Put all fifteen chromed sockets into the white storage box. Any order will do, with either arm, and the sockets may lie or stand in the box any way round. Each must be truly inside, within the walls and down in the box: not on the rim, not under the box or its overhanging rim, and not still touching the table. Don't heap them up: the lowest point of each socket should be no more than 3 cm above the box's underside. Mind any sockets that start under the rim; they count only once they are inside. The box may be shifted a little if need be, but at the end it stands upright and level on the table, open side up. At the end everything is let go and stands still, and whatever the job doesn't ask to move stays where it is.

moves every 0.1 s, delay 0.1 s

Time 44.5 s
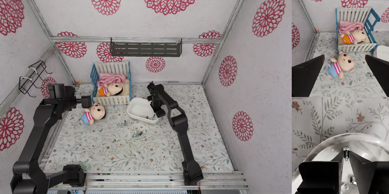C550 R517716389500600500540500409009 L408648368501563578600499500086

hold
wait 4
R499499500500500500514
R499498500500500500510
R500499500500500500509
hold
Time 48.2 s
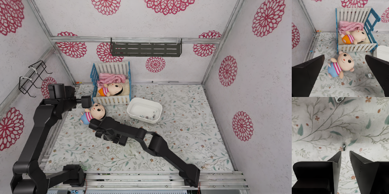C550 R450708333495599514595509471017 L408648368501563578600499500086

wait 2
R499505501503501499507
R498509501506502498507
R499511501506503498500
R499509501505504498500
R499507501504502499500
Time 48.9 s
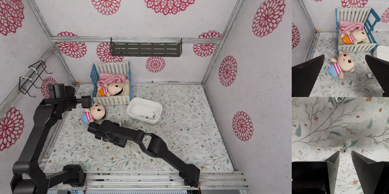C550 R449711333498598520595508470024 L408648368501563578600499500086

R499506502
R500507501
R500507501
R500506501
R500505501
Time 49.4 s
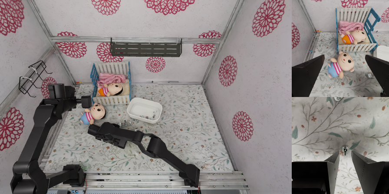C550 R449715333499597523595509469024 L408648368501563578600499500086

R501506501
R500505501
R500503501500500499475
R500502500500500499475
R500501500500500500490
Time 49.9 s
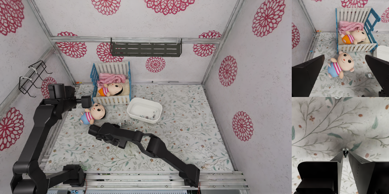C550 R449716334499597523595508469008 L408648368501563578600499500086

R500500500500501500492
R501495499500501500492
R500489497499500500492
R500490498
R500495499
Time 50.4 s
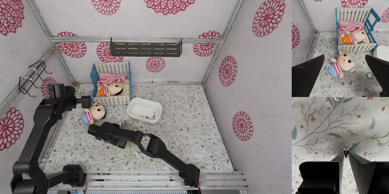C550 R449713333500597523595508469008 L408648368501563578600499500086

hold
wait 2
R504497507500502501492
R515488526499508502492
R532478550497515504492
R549468568495521506492
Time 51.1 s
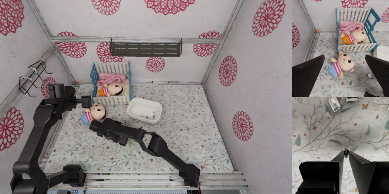C550 R455709342499598521591509460008 L408648368501563578600499500086

R563462576495524508492
R574460572495525509492
R579461562496524509492
R574464549497522508492
R560472533498517506492
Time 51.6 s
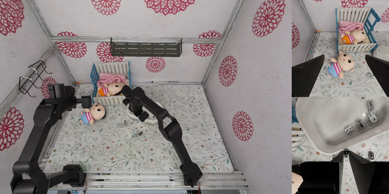C550 R490690376492599515564517425008 L408648368501563578600499500086

R538482518499511504492
R516493506500505502492
R502498500
R499501500
hold
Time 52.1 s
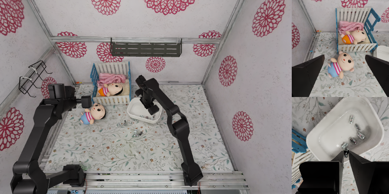C550 R500685380491598516556518419008 L408648368501563578600499500086

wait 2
R506516510498502499492
R524554530494508496492
R542584543491513495492
R540577533492511496492
R520537514496505498492
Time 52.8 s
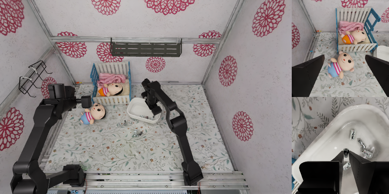C550 R513712393497600506544507411008 L408648368501563578600499500086

R503507503
R498498500
hold
hold
R501499500500500500514
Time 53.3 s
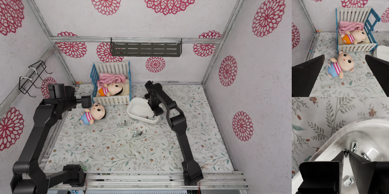C550 R513713393497600506544506411008 L408648368501563578600499500086

R500497500500500500510
R500498500500500500509
hold
hold
hold
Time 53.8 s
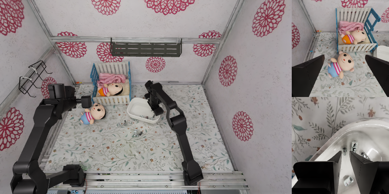C550 R513712393497600506544506411016 L408648368501563578600499500086

hold
R493483491501498500500
R481445468503492501500
R475417446505488502500
R482428449504489502500
R493467474502495501500
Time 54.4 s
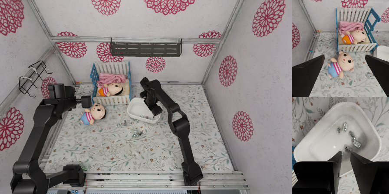C550 R505686377494599511555513418016 L408648368501563578600499500086

R500495495
R502502501
hold
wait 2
R497503497499499500500
R489512488499495498500
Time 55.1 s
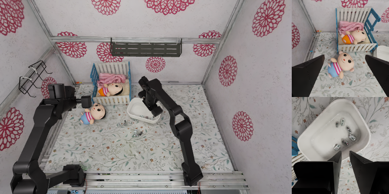C550 R505686376494599511556512418016 L408648368501563578600499500086

R479523475499490495500
R472532464499486493500
R473537456500484493500
R478538452500484493500
R485535454500486493500
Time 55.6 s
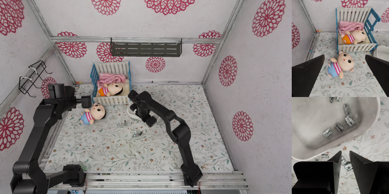C550 R494701357502600509574504433016 L408648368501563578600499500086

R490528462500488495500
R496517476500492497500
R499506490501497499500
R500501498
hold
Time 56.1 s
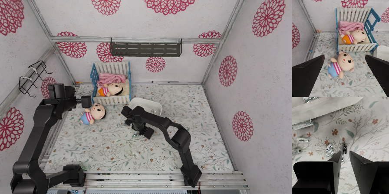C550 R492709347506599510582501443016 L408648368501563578600499500086

hold
hold
hold
R500506501500499500511
R501511501500499500511
R501513501500498500505
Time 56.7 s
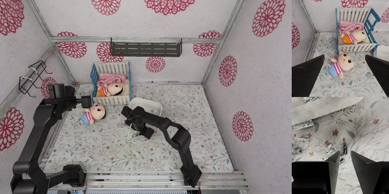C550 R492711347506599510582501443029 L408648368501563578600499500086

R500507501
R499507500
R500507501
R500508501
R500507500
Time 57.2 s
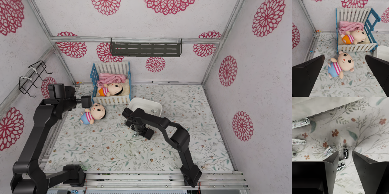C550 R492715348506599511583501444028 L408648368501563578600499500086

R501508500
R501506500
R500504500500500499472
R499501500500500500472
R500500500500500500486
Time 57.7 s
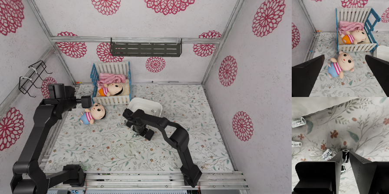C550 R492717348506599511583501444012 L408648368501563578600499500086

R500500499499500500489
R500494499500500500489
R500488498500500500489
R499485498
R498487498
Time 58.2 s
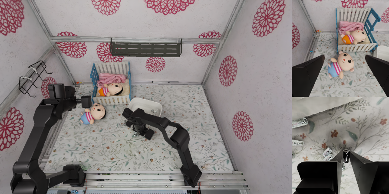C550 R492714347506599510583500444011 L408648368501563578600499500086

R499493499
R500497500
hold
hold
R500496504
R501488512499502502490
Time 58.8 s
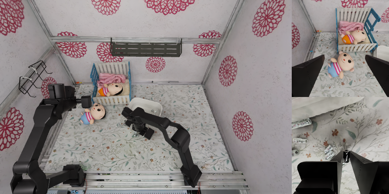C550 R492712347506599510583501444011 L408648368501563578600499500086

R505478523498504503490
R509469531498505504490
R514464534498505504490
R517463532498506505490
R519466528498505505490
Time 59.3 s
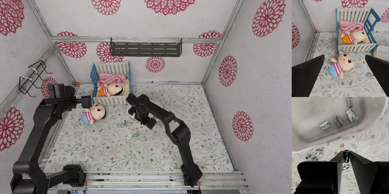C550 R497696362500600507577504437011 L408648368501563578600499500086

R517473521498504504490
R511483513499502503490
R504493505
hold
hold
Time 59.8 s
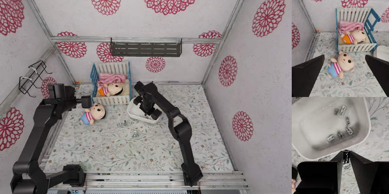C550 R501689368496600506575506434011 L408648368501563578600499500086

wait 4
R502515512500501499490
R512550538497504497490
R523579555495506497490
R524571546496506497490
R512534521498503499490
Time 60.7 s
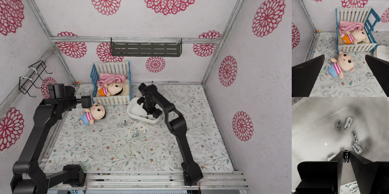C550 R508714385500600501570501429011 L408648368501563578600499500086

R501506505
hold
hold
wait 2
R500499500501500500514
R501498500500500500511
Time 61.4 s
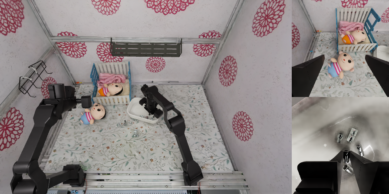C550 R509715385500600500570500429011 L408648368501563578600499500086

R500498500500500500510
hold
hold
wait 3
R493486491500496500500
R478455469500488500500
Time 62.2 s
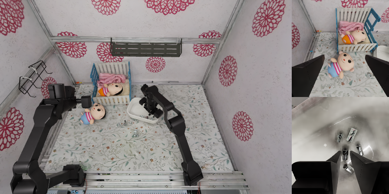C550 R508714385500600500570500429019 L408648368501563578600499500086

R470432449501482500500
R478440452500484500500
R491472477500492500500
R500495496
hold
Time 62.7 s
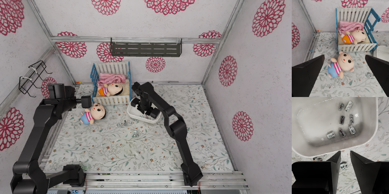C550 R499692369499600500583501445019 L408648368501563578600499500086

hold
hold
R497503497500499500500
R489508489500494500500
R479516478500489500500
R472522468500485500500
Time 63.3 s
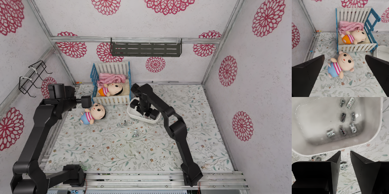C550 R496695365500600500587500451019 L408648368501563578600499500086

R472527461500482500500
R475528457500481500500
R481526458500483499500
R487521465500486500500
R493513478500492500500
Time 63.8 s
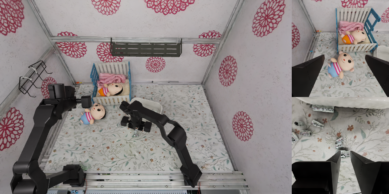C550 R485707346500600500597500476019 L408648368501563578600499500086

R497505491501497500500
R499501498
hold
hold
hold
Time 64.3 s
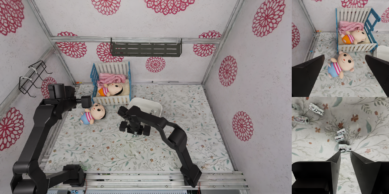C550 R484709343500600500598500481019 L408648368501563578600499500086

R500501500500499500523
R500503501500499500523
R500504500500499500511
R500503501
R500506500
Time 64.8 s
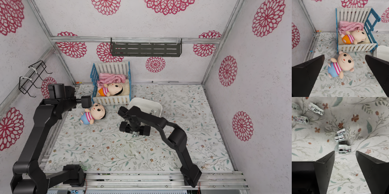C550 R484710343500600501598500482044 L408648368501563578600499500086

R499509500
R499510500
R500509500
R500508500
R500507500
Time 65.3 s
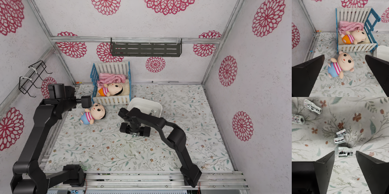C550 R484714343500600501598500482044 L408648368501563578600499500086

R500505500
R499504500
R500505501
R499505500
R500504500
